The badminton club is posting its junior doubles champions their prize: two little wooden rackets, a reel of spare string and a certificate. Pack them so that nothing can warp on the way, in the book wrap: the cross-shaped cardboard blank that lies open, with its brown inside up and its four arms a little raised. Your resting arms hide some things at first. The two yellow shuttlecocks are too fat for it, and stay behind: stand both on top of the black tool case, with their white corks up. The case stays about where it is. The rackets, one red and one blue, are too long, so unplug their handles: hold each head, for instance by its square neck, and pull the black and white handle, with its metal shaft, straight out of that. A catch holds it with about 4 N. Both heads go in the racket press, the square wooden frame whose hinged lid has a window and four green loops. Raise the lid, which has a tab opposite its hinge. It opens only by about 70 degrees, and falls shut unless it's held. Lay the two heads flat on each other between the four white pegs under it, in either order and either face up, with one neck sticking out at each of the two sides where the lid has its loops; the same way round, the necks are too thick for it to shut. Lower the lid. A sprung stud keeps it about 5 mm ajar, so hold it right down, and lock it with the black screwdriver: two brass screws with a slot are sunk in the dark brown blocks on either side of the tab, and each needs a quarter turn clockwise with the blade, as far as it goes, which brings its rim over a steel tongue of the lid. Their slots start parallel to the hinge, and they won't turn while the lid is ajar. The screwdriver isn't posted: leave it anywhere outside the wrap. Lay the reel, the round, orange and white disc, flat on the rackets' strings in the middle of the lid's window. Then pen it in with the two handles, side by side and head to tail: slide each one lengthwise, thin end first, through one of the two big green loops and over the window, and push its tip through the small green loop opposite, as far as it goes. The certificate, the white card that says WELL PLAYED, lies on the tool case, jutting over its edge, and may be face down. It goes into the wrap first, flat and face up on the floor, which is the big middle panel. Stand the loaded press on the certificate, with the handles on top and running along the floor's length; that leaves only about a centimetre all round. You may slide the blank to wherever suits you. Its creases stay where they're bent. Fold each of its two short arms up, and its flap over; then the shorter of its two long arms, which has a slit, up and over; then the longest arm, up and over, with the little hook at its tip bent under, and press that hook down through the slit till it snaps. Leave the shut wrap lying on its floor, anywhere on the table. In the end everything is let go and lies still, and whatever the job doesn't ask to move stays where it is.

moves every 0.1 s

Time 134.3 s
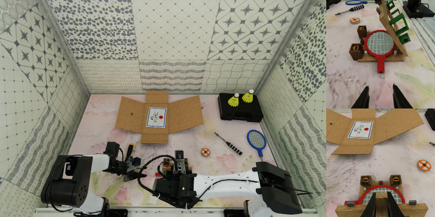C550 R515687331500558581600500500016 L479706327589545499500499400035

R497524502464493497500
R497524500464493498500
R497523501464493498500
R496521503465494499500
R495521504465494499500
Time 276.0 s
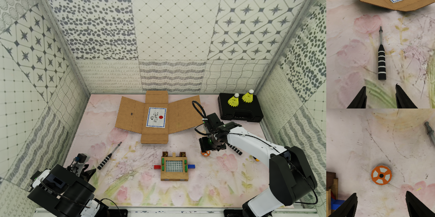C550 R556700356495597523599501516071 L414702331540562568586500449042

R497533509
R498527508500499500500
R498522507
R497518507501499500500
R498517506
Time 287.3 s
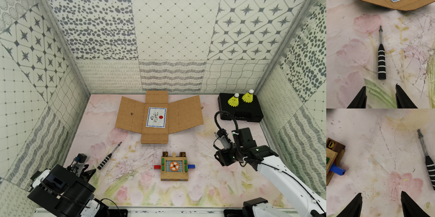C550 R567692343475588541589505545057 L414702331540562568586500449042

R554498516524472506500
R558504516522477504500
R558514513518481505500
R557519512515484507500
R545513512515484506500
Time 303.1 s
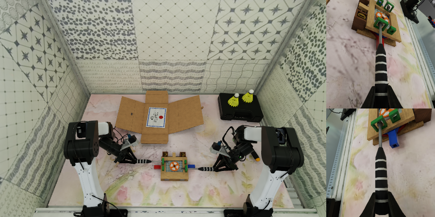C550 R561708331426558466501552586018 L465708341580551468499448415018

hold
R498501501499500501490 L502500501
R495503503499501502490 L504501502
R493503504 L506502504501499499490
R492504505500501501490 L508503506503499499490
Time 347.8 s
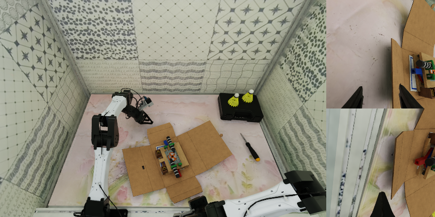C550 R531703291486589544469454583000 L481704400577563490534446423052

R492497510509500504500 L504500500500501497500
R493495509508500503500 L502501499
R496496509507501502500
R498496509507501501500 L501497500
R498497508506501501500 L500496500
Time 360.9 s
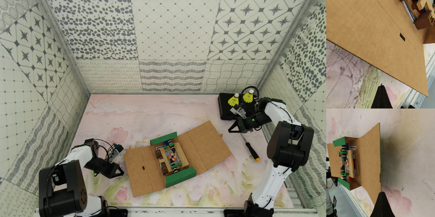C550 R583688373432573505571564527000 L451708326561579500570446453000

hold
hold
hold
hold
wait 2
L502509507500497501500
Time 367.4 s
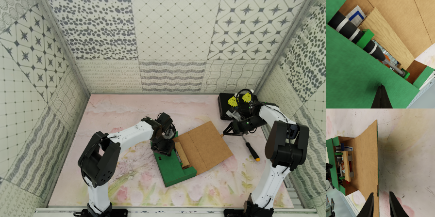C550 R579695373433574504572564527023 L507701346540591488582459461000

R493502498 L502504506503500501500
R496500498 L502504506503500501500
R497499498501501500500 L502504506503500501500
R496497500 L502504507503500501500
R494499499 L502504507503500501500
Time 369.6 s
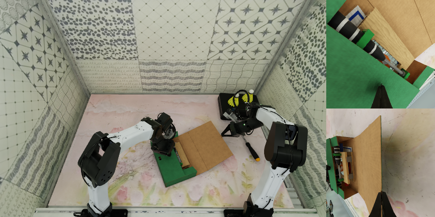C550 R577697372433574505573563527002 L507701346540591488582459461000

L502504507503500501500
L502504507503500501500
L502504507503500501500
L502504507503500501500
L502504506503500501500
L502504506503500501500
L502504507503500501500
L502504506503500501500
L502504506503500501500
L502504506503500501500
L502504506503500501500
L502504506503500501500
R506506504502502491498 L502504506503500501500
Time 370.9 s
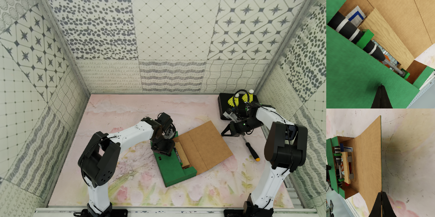C550 R576697372434575505573563527003 L507701346540591488582459461000

R512510508505504482498 L502504506503500501500
R512508508508504475498 L502504506503500501500
R511503505510505471498 L501504505
R511499504510505470498 L500504504
R511498504511506470498 L500504504
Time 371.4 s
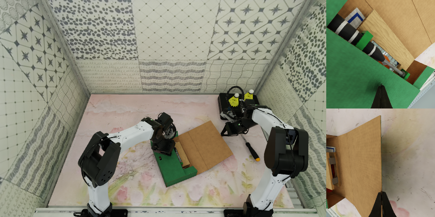C550 R577698374454588512586540532003 L508701347540591489582459460000

R511498504511506470498 L500504504
R512498503511507470498 L500504504
R512497503512507470498 L500504504
R513497502512507470498 L500504503
R513496502512507470498 L499504503
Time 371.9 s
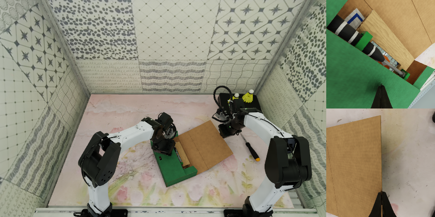C550 R576697373486596524593505536003 L508701347540591489582459460000

R512495502513507470498 L499504503
R510496500512507472498 L499504503
R507496499512506474498 L499504503
R504498497511504476498 L499504503
R500499495510503478498 L499504503
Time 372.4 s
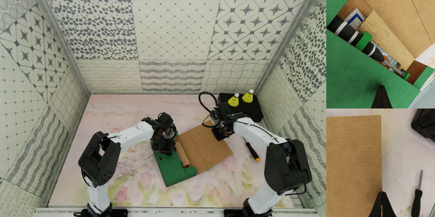C550 R575697373517592535589471534003 L508701347540591489582459460000

R499500495509502482498 L499504503
R498501494507502485498 L499504503
R499502494505501491498 L499504503
R499502495503501496498 L499504503
R499504496 L499504503
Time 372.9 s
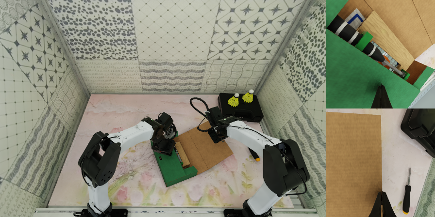C550 R575696373531586540584455532003 L508701347540591489582459460000

R498503496 L499504503
R498504496 L499504503
R498504496 L499504503
R498503496 L499504503
R497501497 L499504503
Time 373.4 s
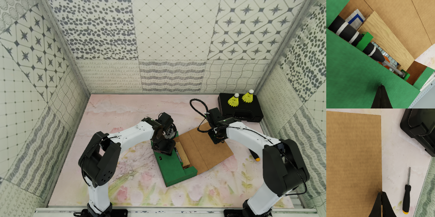C550 R575697372533585541583453531003 L508701347540591490582459460000

R497500497 L498504503
R496499498 L498504503
R496499499 L498504503
R496499500 L498504503
R496500500 L498504503
R496500500 L498504503
R496500500 L498504503
R496500500500500502515 L498504503
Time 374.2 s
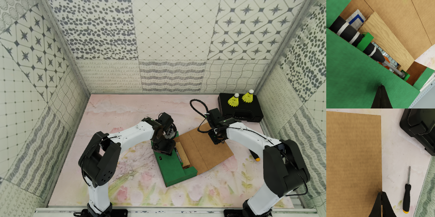C550 R576697372533585541583453530003 L508701347540591490582459459000

R496500500500500502515 L498504503
R497500500500499501512 L498504503
R504498502 L498504503
R507498504501501497500 L498504503
R509497504502502496500 L498504503
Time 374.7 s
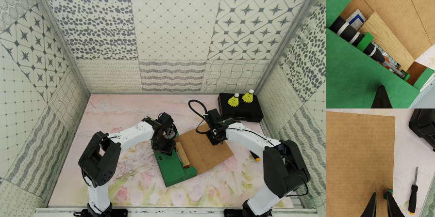C550 R572698370527588539585459533016 L508701347540591490582459459000

R506489500502502496500 L498504503
R503482496502501496500 L498504503
R500474493502501497500 L498504503
R497468493503502497500 L498504503
R492474477493497509500 L505491496499503497500
R490483459483491520500 L511479490496507491500
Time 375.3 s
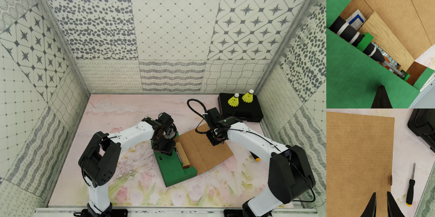C550 R570692366526588539585460535016 L508701347540591490582459459000

R497483453479490530500 L500458485498509478500
R505480456480491536500 L488438480499511466500
R508486467481493537500 L460439472502510457500
R506491475482493538500 L440444469505509451500
R502498488482493539500 L433476465503504455500
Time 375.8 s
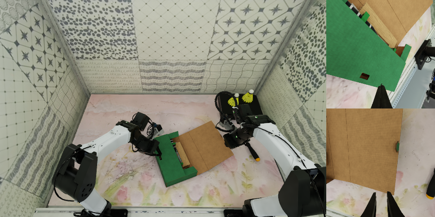C550 R576685352483597517591509539016 L493690341568573487562435457000

R502500498484493539500 L435500464500500459500
R505512514484495538500 L450512473496496467500
R508521522483498536500 L462511484494492473500
R508525529486499529500 L484498493498496479500
R507526530489499522500 L497488494501499484500
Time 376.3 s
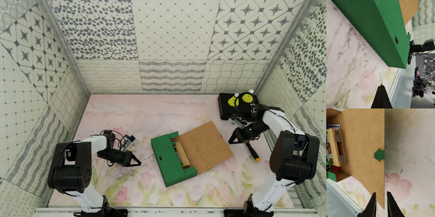C550 R584694360447585498580552529016 L472701335585552490547417470000

R501513518495498514500 L505480495503500488500
R498502508498498509500 L506479495502499490500
R496496499499499507500 L505481495500499491500
R497496499499499505500 L505482495499499492500
R499497500499500504500 L504483496499499493500
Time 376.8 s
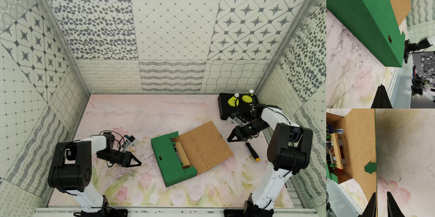C550 R583697363441580495576558529016 L473699334588547489541415467000

R499498500499500504500 L503486498500498494500
R500499500499500503500 L502491500500498496500
L500496500
R499502499
R499502499
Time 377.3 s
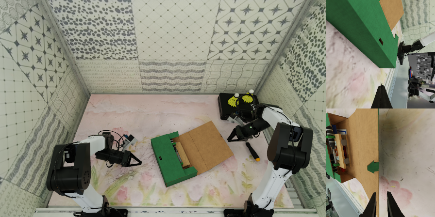C550 R583696363438578495574560529016 L473696334590543491538413468000

L500502500
L500502500
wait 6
R500501500500500500483
R500501500500500500483
R500501500500500500495
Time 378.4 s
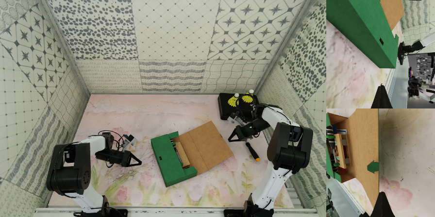C550 R583696363438578495574561529000 L473696334590543491538413468000

hold
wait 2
R502509506502501499500
R504517511505501498500
R502526505501503499500
R498531496495506500500
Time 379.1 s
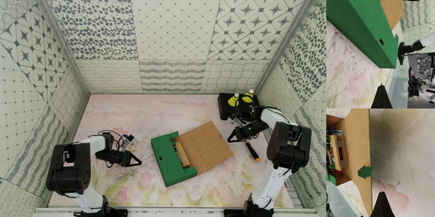C550 R583701364438579496575560529000 L473696334590543491538413468000

R487514486493505499500
R477494481493503498500
R475471487498502495500
R476453493503502493500
R478446493505503491500
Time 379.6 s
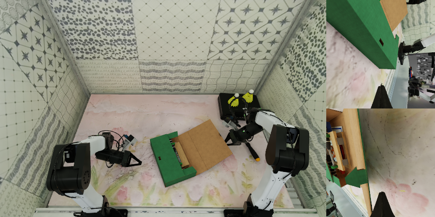C550 R576698359441580493577559524000 L473696334590543491538413468000

R476446490503504491500
R473450488502504490500
R471453488502504490500
R469456488502505490500
R468458489503506490500
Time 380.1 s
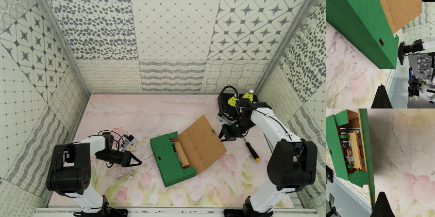C550 R563682356450586496583550526000 L473696334590543491538413468000

R466463489504506491500
R466467489505506491500
R476475492505506493500
R476478493505506493500
R473479493506506492500
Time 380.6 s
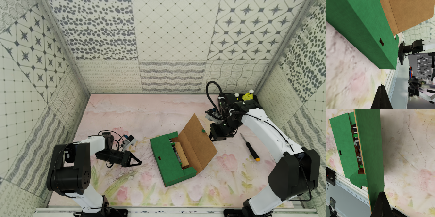C550 R550674351458591498587541525000 L473696334590543491538413468000

R475479495507505494500
R471479494508504495500
R471479496509505495500
R474480499509505496500
R468482498510504496500
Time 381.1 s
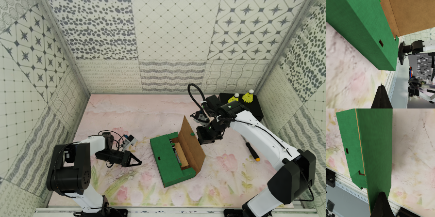C550 R537671346465594500590533528000 L473696334590543491538413468000

R466487498510505496500
R470489500509505497500
R466495501509504497500
R464500503509505497500
R466500505510504497500
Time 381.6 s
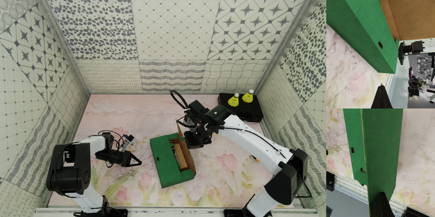C550 R527671341472596503592526529000 L473696334590543491538413468000

R463505504510503497500
R463508504510504497500
R466507506510503498500
R466513504509503498500
R468517503509502498500
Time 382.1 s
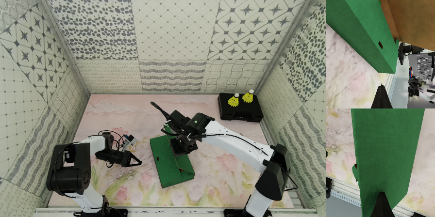C550 R514677337480598506593517532000 L473696334590543491538413468000

R471515503508502498500
R475518502507501497500
R480518503506502497500
R482516503506502498500
R485514503506501498500
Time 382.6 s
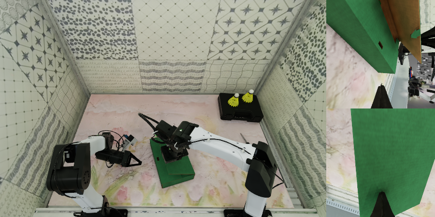C550 R507686334486599507593511534000 L473696334590543491538413468000

R487511503506501499500
R489510503505501499500
R490509503505501499500
R490510503504501500500
R491510503504501499500
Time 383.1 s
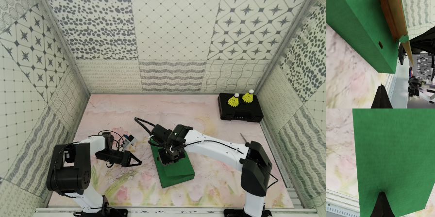C550 R505689334489599508593507535000 L473696334590543491538413468000

R491510502504501499500
R491511502504501499500
R492508502504501500500
R494505503504501501500
R495503504504501501500
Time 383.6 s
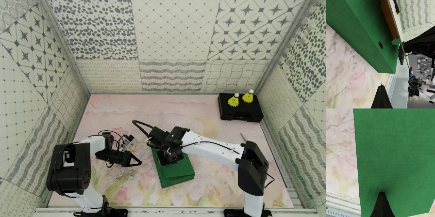C550 R504692333491599508593506535000 L473696334590543491538413468000

R495503504504501501500
R495502504504501501500
R495502504504501501500
R495501504504501501500
R496500504504501501500
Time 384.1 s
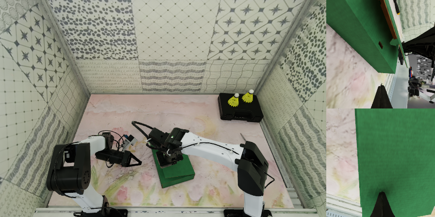C550 R503692333490599510593506535000 L473696334590543491538413468000

R497500504503501501500
R500500504
R501500503
R502499502
R503500501
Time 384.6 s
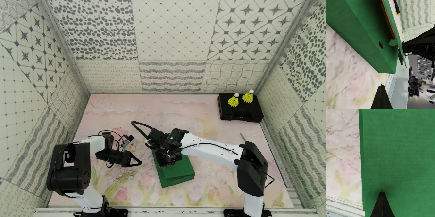C550 R502693334489599512594506535000 L473696334590543491538413468000

R503500501
R503500500
R503499500
R501504499499502499500
R500508498499504499500
R499508498500504499500
R500511498499504498500
R499512498499503498500
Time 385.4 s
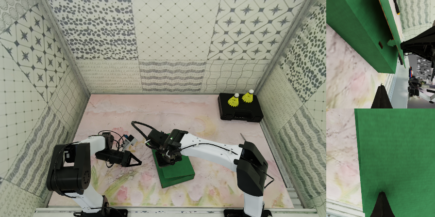C550 R502694334490599513595506531000 L473696334590543491538413468000

R499514498499503498500
R499513497
R499512497
R499512498
R499510498
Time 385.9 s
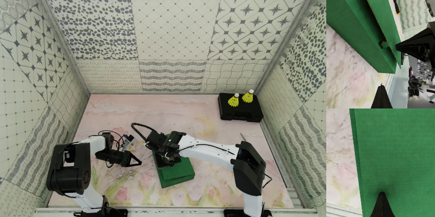C550 R502697334491599513596505529000 L473696334590543491538413468000

R499508498
R499506498
R500505498
R500505498
R500505498
R500505498
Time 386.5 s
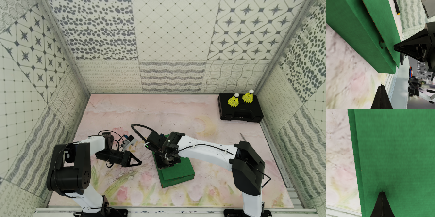C550 R502698334491599513596505529000 L473696334590543491538413468000

R500503498
R500502498
hold
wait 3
R501502498
R502505497498500499500
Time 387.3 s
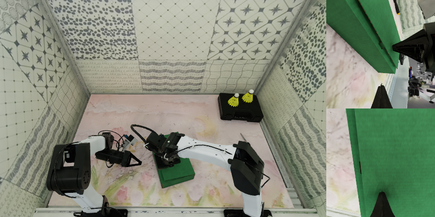C550 R502699334492599513596504529000 L473696334590543491538413468000

R505509495498500498500
R507513493497500496500
R510517492495500495500
R511517491495500494500
R510516491495500494500
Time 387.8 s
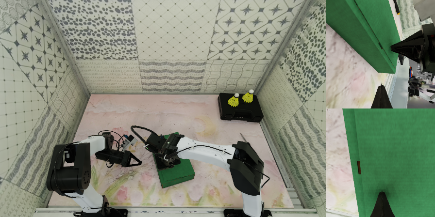C550 R502700333492599514596504529000 L473696334590543491538413468000

R512519490494500493500
R513522489493500493500
R515524488493500492500
R515525488493500491500
R517527487492500491500
R518530486491500490500
R518530486491500490500
R518529487492500490500
R518530487492500490500
R518529487492500490500
R518529487492500490500
R518529487492500489500
R518529487492500490500
R518529487492500490500
R515524490493500491540 L493488501500500500540
R512518493495500493540 L487477501500500500540
R518511492496500491537 L481466502500500501536
R529504492495501488512 L478461502501500501511
R528491494496501489507 L485471497500501501506
